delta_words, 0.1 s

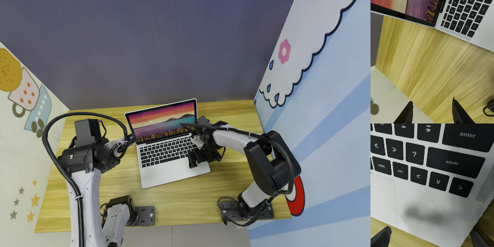R 48 841 328, -26 96 -11, 88 28 38, 89. L -282 659 294, -12 89 44, 51 43 -74, 45. Camera 867, -2 84 54, 100 2 0

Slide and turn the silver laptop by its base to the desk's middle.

R left 44 up 11 near 28 tipnear 3 cw 5 tipleft 5 close 1 L right 0 tipaway 0 open 1
